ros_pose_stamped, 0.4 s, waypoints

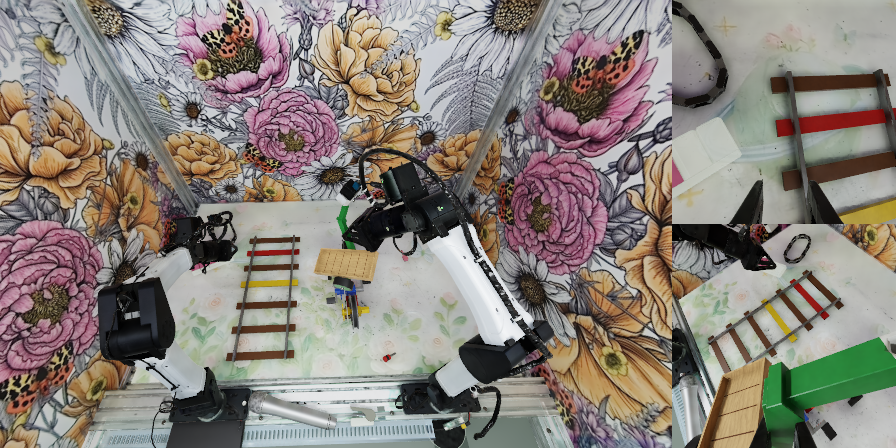R 293 -64 368, 28 68 -68, 83 -53 -19, 14. L 437 321 108, 57 -27 -77, -14 -96 23, 28. Camera -98 -26 885, 63 -1 -77, -3 -100 0
right_pose: {position: {x: 0.2928, y: -0.0640, z: 0.3678}, orientation: {x: -0.821, y: -0.406, z: -0.301, w: 0.267}}
right_gripper: {position: 0.0139}
left_pose: {position: {x: 0.4371, y: 0.3210, z: 0.1080}, orientation: {x: 0.941, y: -0.034, z: 0.310, w: 0.131}}
left_gripper: {position: 0.0283}

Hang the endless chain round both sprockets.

right_pose: {position: {x: 0.2926, y: -0.0640, z: 0.3678}, orientation: {x: -0.821, y: -0.405, z: -0.301, w: 0.267}}
right_gripper: {position: 0.0000}
left_pose: {position: {x: 0.5518, y: 0.4342, z: 0.0630}, orientation: {x: 0.938, y: 0.230, z: 0.254, w: -0.057}}
left_gripper: {position: 0.0249}
